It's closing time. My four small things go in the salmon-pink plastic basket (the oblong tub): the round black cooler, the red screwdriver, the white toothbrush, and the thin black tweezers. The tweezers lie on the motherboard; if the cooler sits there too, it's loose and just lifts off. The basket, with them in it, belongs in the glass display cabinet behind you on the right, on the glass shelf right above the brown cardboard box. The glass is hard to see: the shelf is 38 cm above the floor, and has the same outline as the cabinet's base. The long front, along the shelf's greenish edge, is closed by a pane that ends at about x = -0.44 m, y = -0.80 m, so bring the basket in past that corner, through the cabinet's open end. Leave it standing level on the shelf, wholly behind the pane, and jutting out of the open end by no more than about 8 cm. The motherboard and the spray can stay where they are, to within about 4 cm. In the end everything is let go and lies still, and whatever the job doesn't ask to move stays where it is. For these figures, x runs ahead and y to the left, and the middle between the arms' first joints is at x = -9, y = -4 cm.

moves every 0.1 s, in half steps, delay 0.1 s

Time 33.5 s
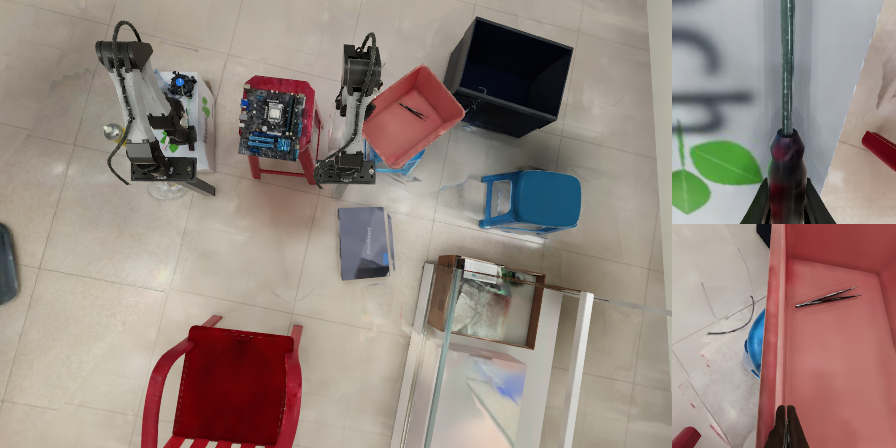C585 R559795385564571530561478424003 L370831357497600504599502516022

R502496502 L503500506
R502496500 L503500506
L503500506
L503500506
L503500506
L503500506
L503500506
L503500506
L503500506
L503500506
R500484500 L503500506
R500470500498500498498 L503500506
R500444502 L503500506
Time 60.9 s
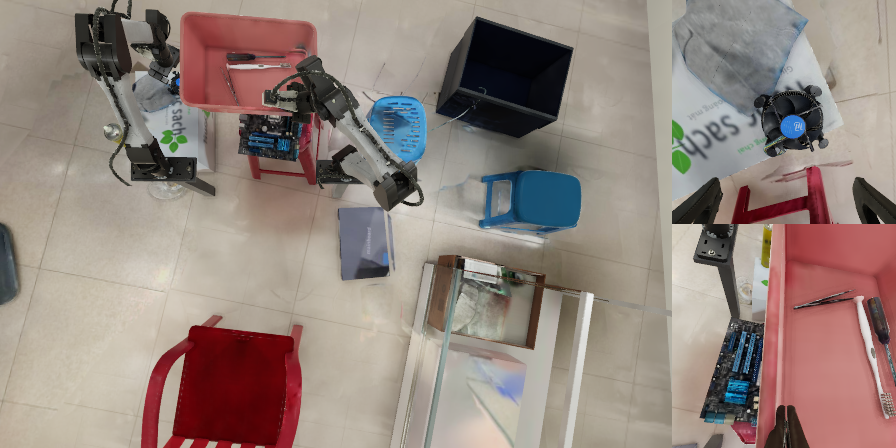C585 R474721348430569517500477597004 L362799412480598506540503592092

L486554518507490507500
L486530516505494508500
L485518512503496508500
L487512507501496508500
L486512504499496508500
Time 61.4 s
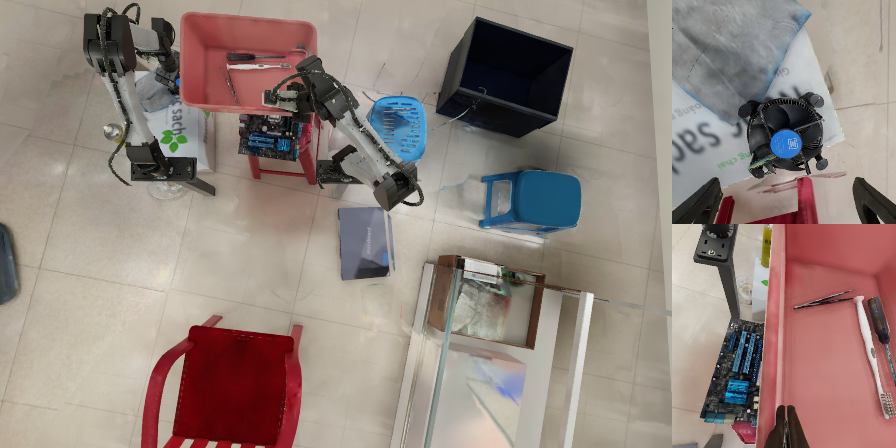C585 R474721348430569517500477597004 L362807414480597509535499593092

L486512500497498508500
L488512499497498508500
L490512497497498506500
L493508495
L496504496
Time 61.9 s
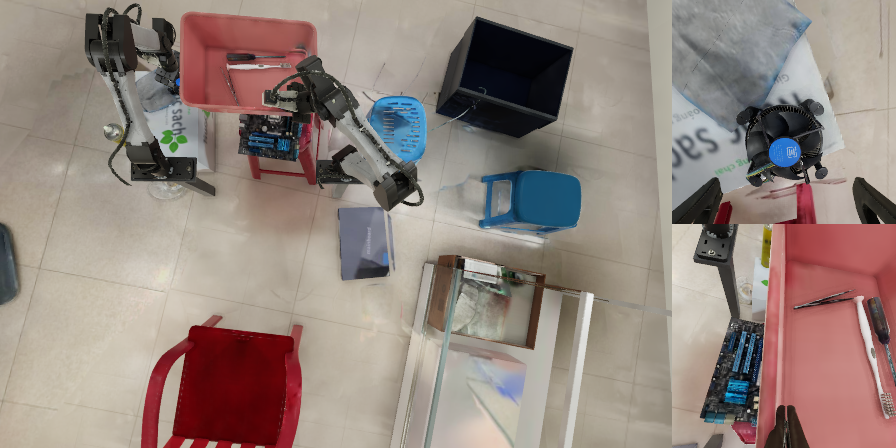C585 R474721348430569517500477597004 L360808414477597509534500594092

hold
hold
hold
hold
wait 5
L502508502500504498500
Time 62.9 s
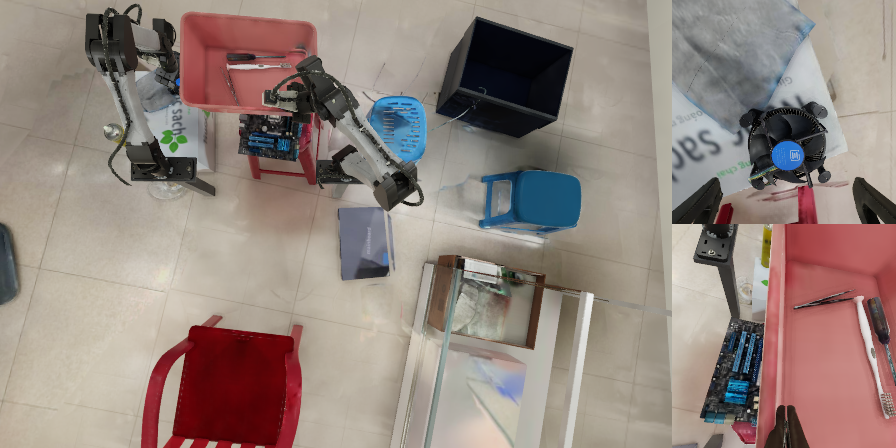C585 R474721348430569517500477597004 L360808414476597508534501594092

L502516504500508500500
L503522506500508500500
L503522508500508500500
L503520512502506500500
L503518512504506500500
L503518512504504500500
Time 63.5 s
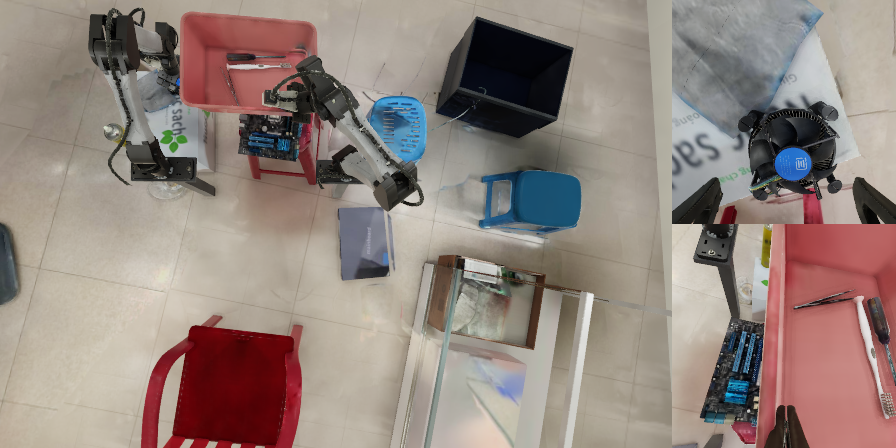C585 R474721348430569517500477597004 L360813413476597506536503593092

L503520510504504500500
L503520510504504500500
L503520510504504500500
L503520512504504500500
L503520512504504500500
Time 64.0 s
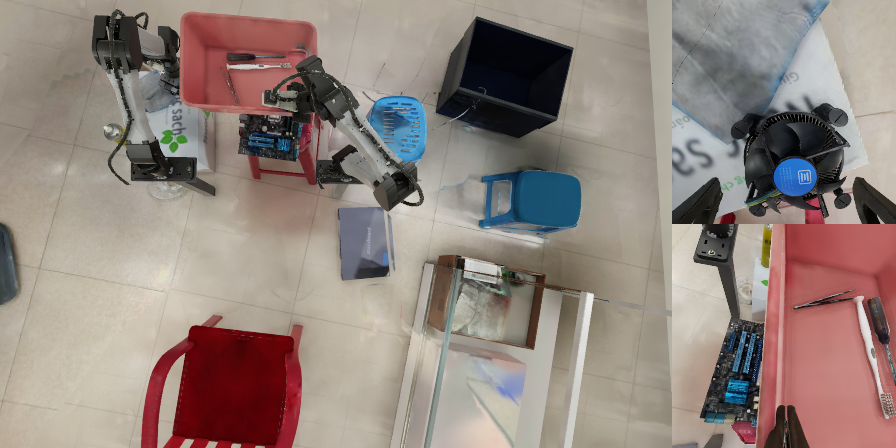C585 R474721348430569517500477597004 L360817413476597506536503593092

L503520512504504500500
L503520512504504500500
L503524508
L504526504
L504518504
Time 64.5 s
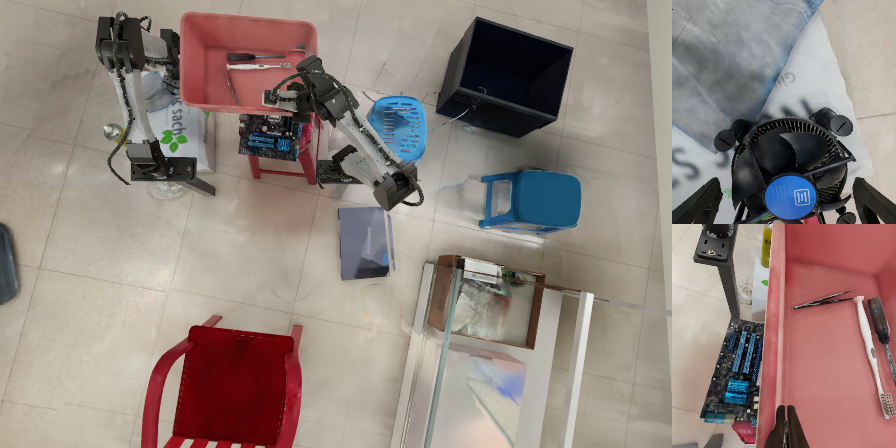C585 R474721348430569517500477597004 L360821414476597507536502593092

L503514506
L503510506
L503508506
L503504506
L503502506
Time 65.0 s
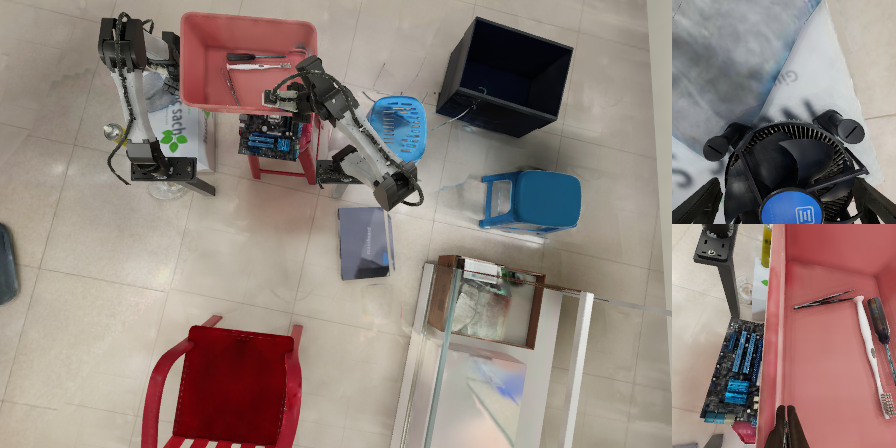C585 R474721348430569517500477597004 L360824414476597507536502593092

L503502506502504500460
L503502506502504500460
L504502504502504498460
L504502504502504498460
L504502502502502498460
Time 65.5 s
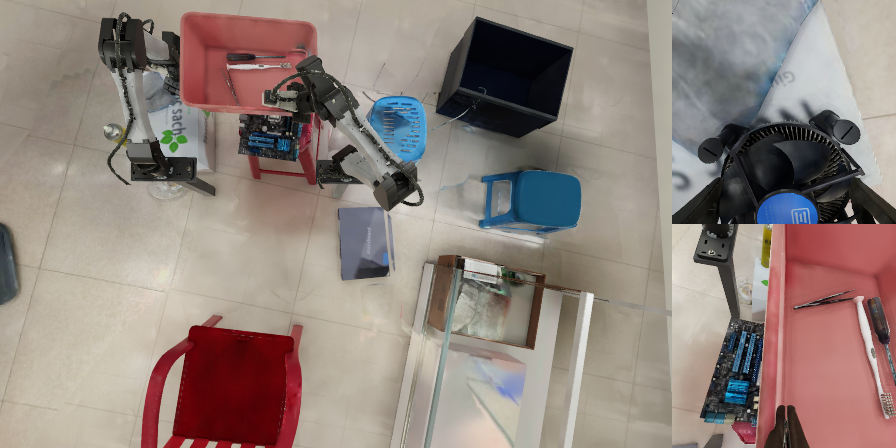C585 R474721348430569517500477597004 L360824414476597508537502593087

L504502500
hold
hold
hold
hold
hold
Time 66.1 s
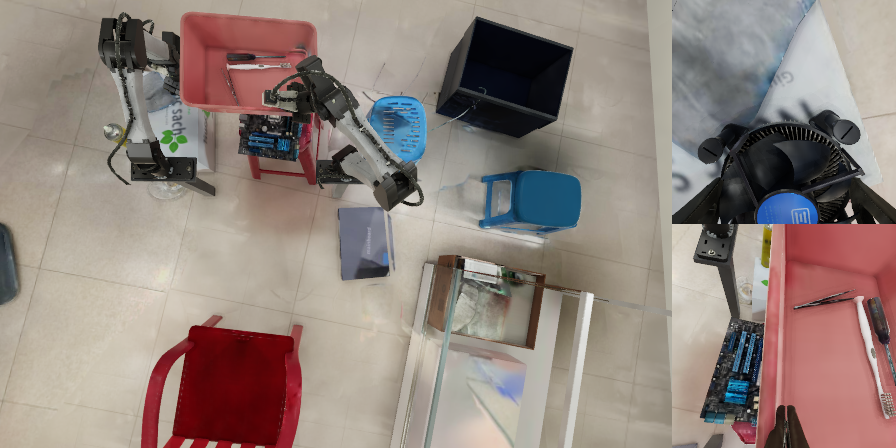C585 R474721348430569517500477597004 L360824414476597508537502593087

L502482500
L502464500
L502422500
L500380502
L499326508502506502490
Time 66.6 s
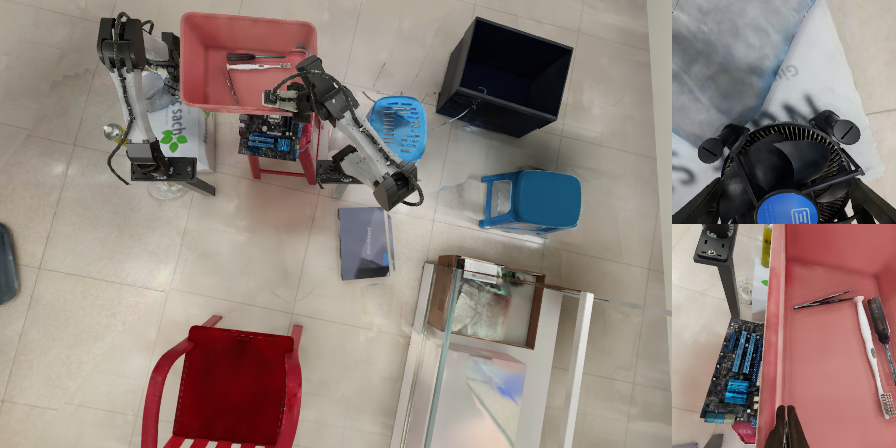C585 R474721348430569517500477597004 L361822412478597507538502593087

L498290520506512503490
L501276512505528506490
L505282493500542504490
L511294469494558505490
L515302454492568505490
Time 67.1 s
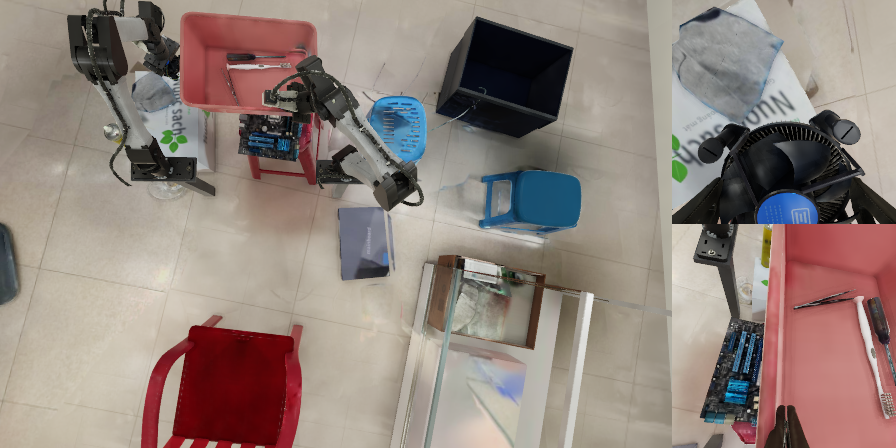C585 R474721348430569517500477597004 L362785416480597516550496587087

L519302450494576505490
L521300449498582504490
L525300449503586506490
L529294455507588505490
L533290454511592505490
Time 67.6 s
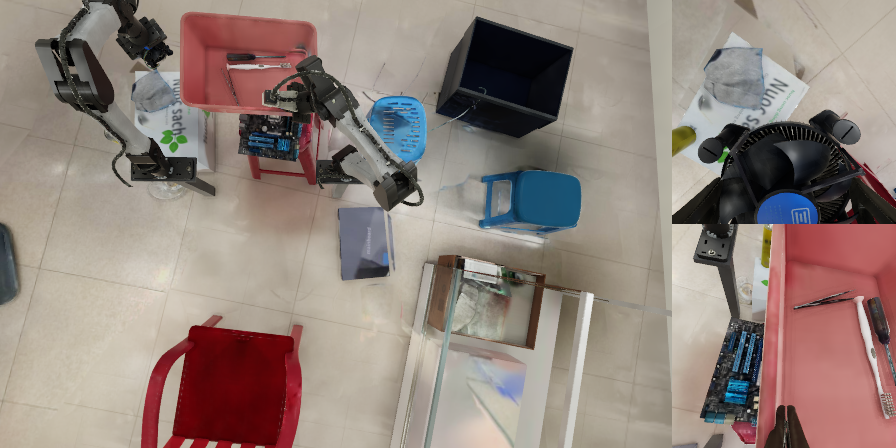C585 R474721348430569517500477597004 L366750409489597522583497555087

L537290450513594505490
L548296438515596504490
L557304429515598506490
L582320421517600506490
L606334416517602508490
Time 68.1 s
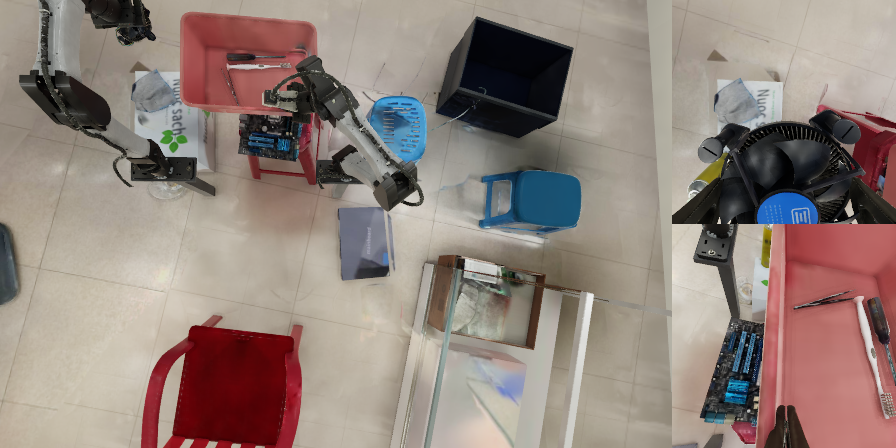C585 R474721348430569517500477597004 L373713404503594534600496503087

L642368414517604508490
L658392414517600508490
L668432419515594508490
L669452427515588508490
L666478438513582511490
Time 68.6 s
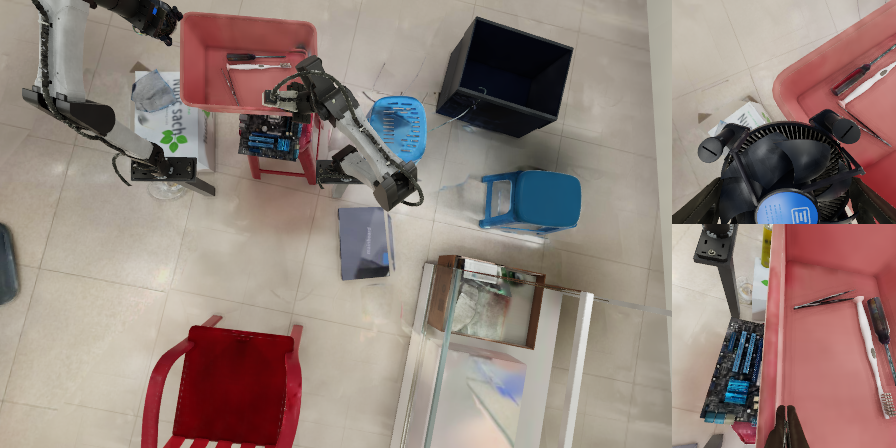C585 R474721348430569517500477597004 L405693391522592533580503440087

L665494448511576511490
L656516455507572511490
L650530457503568512490
L634556459497564510490
L624576458493560509490
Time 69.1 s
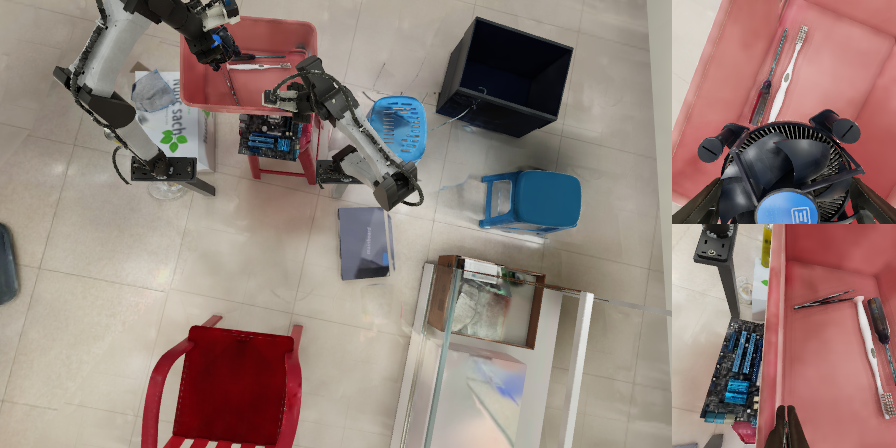C585 R474721348430569517500477597004 L441701379527595516537505407087

L583590471494542503490
L550598482500526496490
L524588495503512492490
L519560508512506485490
L526514515519504476490
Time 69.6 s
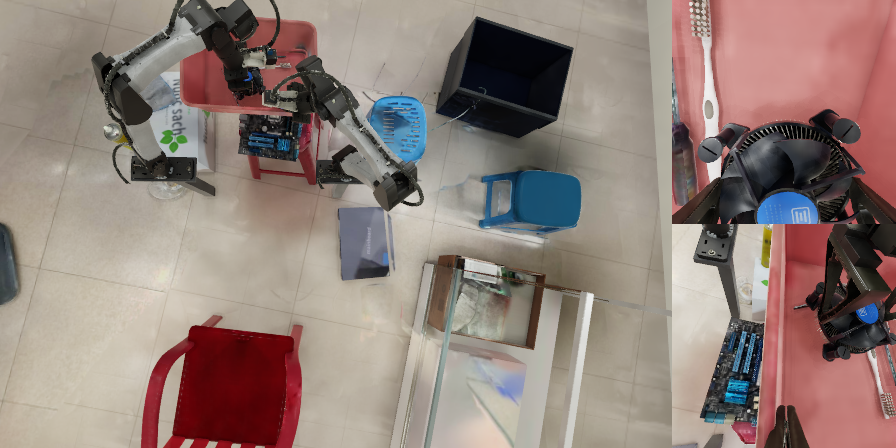C585 R474721348430569517500477597004 L451730372516599498515495401087

L528492515519502474490
L526480515518502476490
L521484510514502480490
R498496500 L515480506510502485490
R496492502 L511474505509502489490
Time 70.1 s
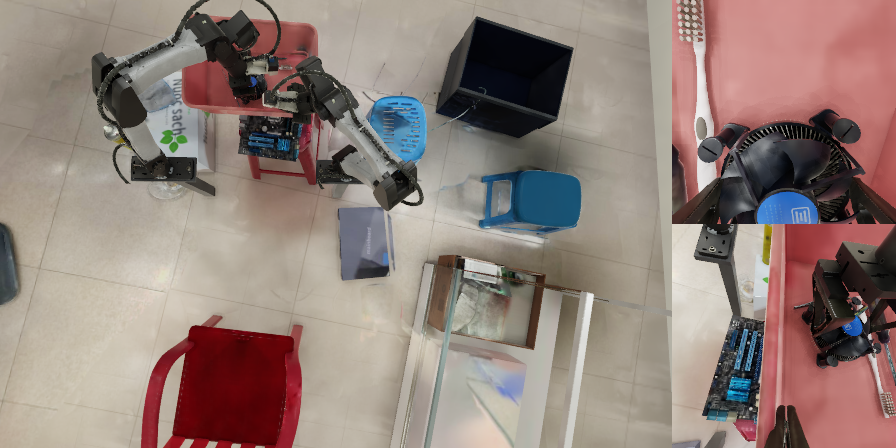C585 R475722348431570516500478598004 L453738373522597502514499401087

R496488502505500506498 L509468505509500491490
R494488503505500506498 L509468505509500491490
R494488503505500506498 L507468505509500491490
R496488502505500506498 L507468507509500491490
R496488504505500506498 L507468505509500491490
R496492502 L505474506507500493490
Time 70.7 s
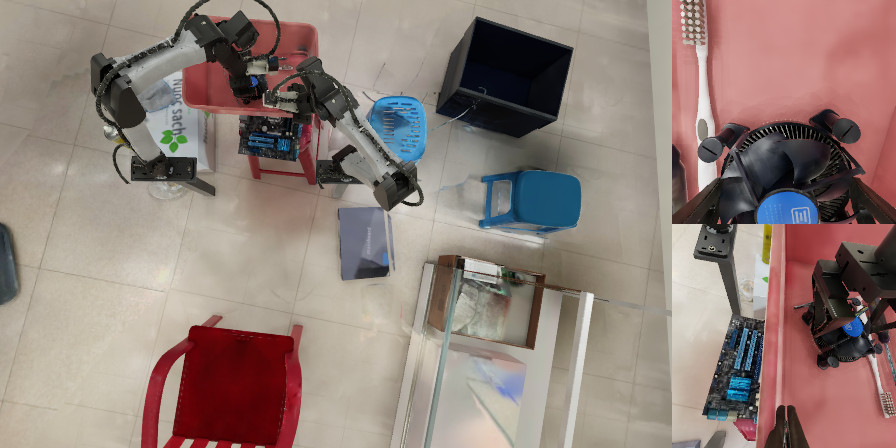C585 R475722348430570517501477597004 L454737373524597503514500401087

R496496500 L504484504506500495490
L502494502
hold
R502504498
R500504498
R500504498
R500504498
R502504498
R500504498
R500504498
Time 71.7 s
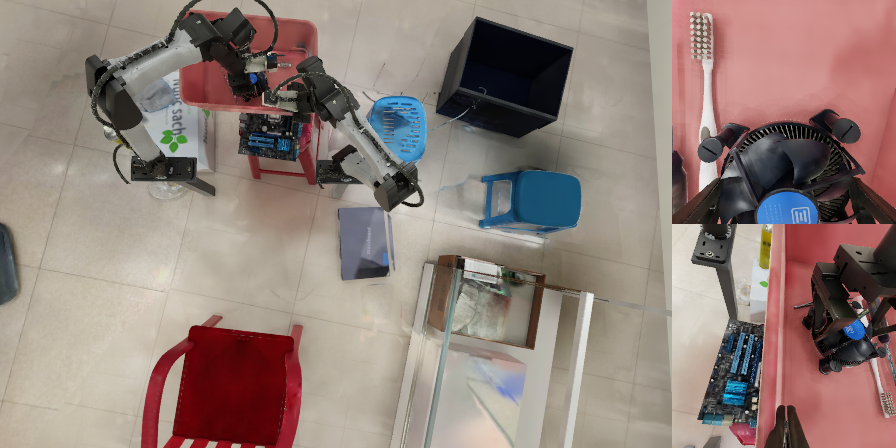C585 R474720348429568518501476597004 L454734374527596506514502401087

R502504498
R502504500
L500500500500500500514
L500500500498500500506
L500500500500500500506
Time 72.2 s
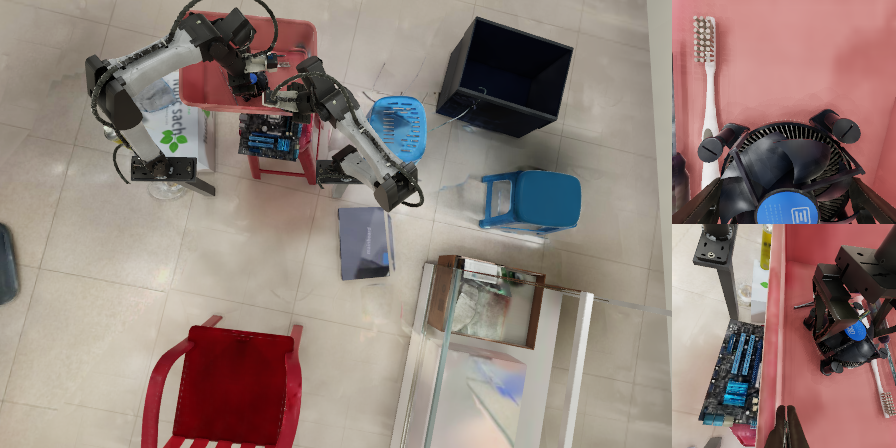C585 R474721348429568517501476597004 L454734374527596506514503401090

hold
R500496502
R500496502
R500496502
R500496502
R500496502
R500496502
R500496504 L498488498
R500496504 L498474498
R500496504 L498462498
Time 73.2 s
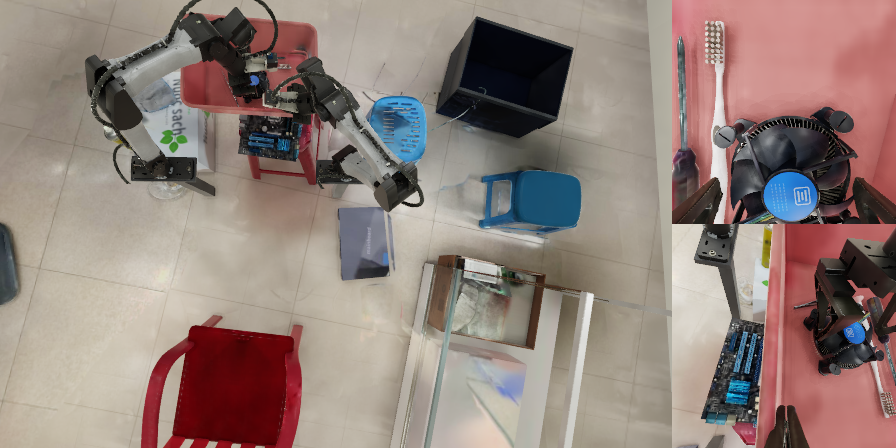C585 R474722348429569517501477597004 L455733374527596507514503401092

R498494502 L498460498
R498494502 L494460497
R498494504 L491458493494500505500
R500494504 L485438496495498507500
R500494504 L482426498493496507500
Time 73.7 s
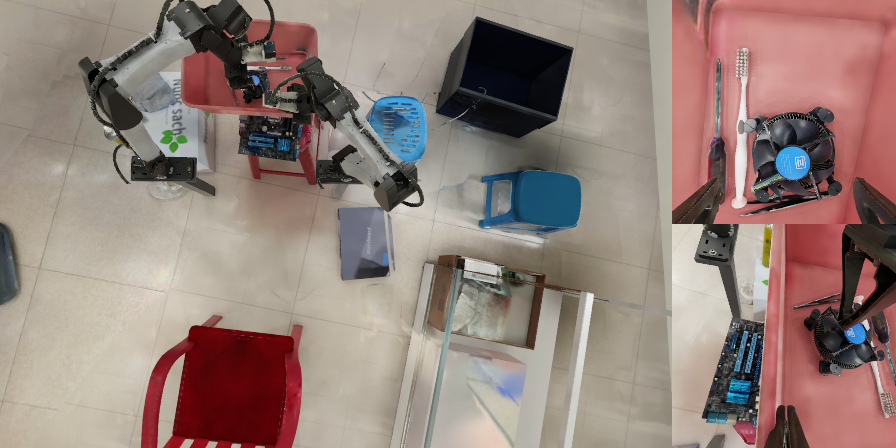C585 R474722347430569516501478597004 L456721375531595509514505401092

R498494502 L434428505493480507500
R498494502 L386444508491464507500
R498494502 L340464509490448505500
R500496502 L326458507496440500500
L325466501500438496500
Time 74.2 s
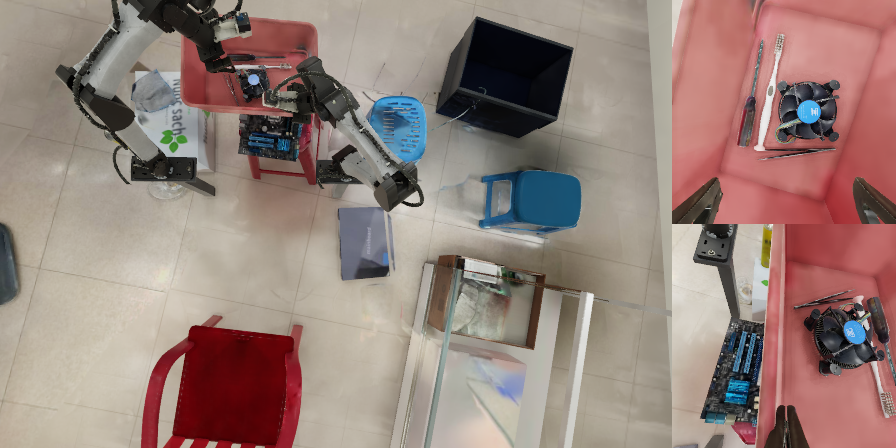C585 R474721348429569517501477597004 L440704378531594516531506405092

L333476504499436494500
L334498506497434492500
L336506508495432490500
L348510507495436489500
L362508505496440484500
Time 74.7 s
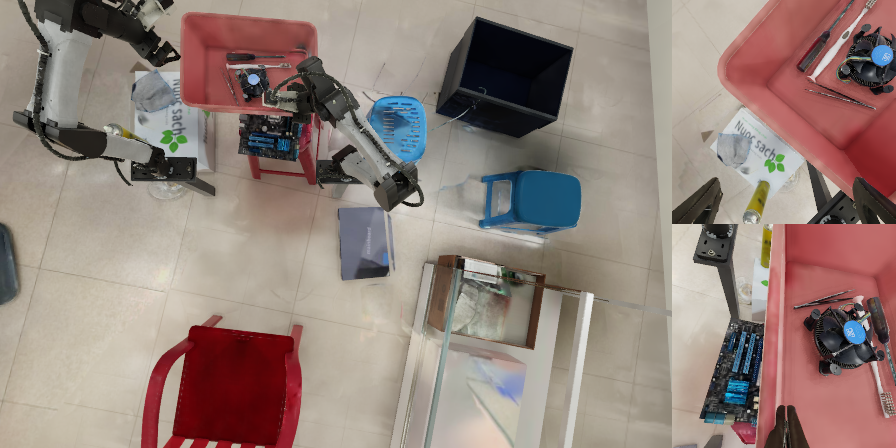C585 R474721348429569517501476597004 L402696379525591534571507429092

L390512502496452484500
L412514502496462486500
L448514504497476488500
L466514506497486490500
L489514505497496492500
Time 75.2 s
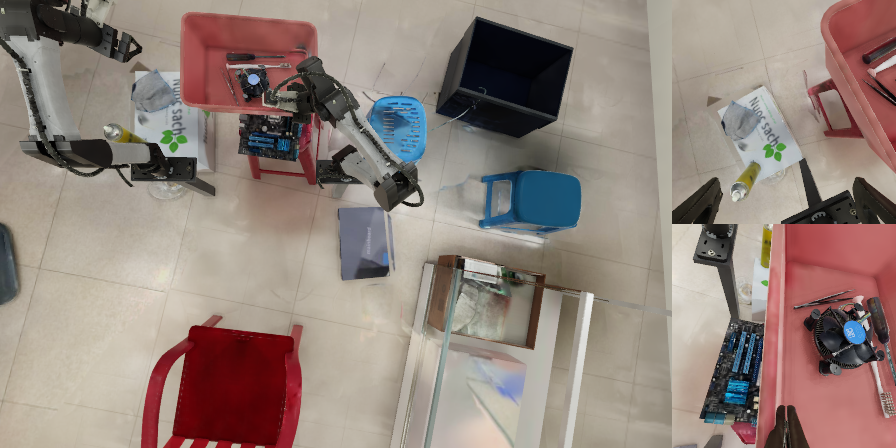C585 R474721348429569517501476597004 L379696378517589542590503457092

L497512506497500494500
L503512508497502494500
L503512508
L503512508
L503512508
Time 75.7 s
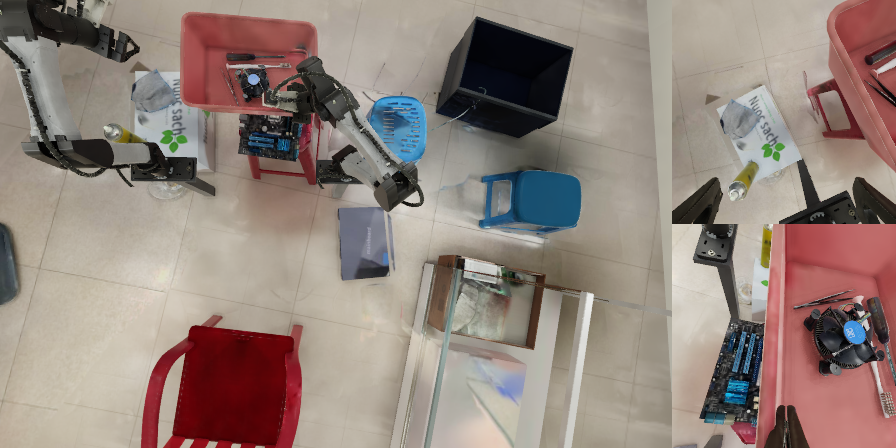C585 R474721348429569517501476597004 L378696378518589543591501458092

L503510508
L501508506
L501506506
L500504504
hold
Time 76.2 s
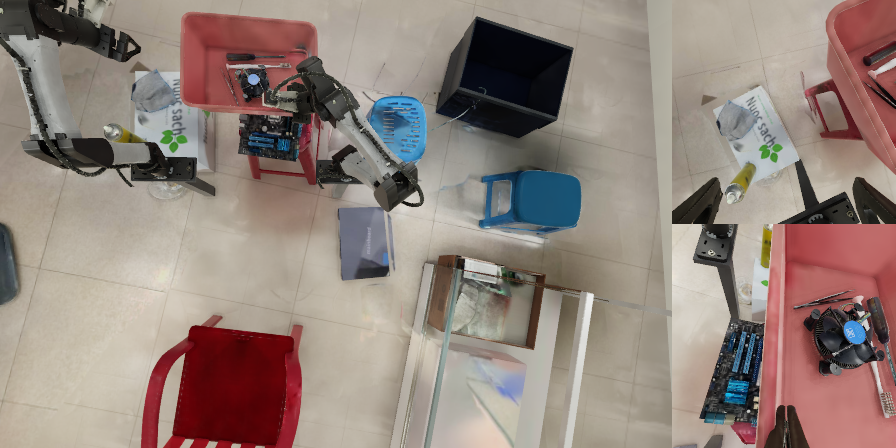C585 R474721348429569517501476597004 L378697379520589542591499458092

hold
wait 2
R517484508500508500498
R534468518500516500498
R570450533500532500498
R595440540502542500498
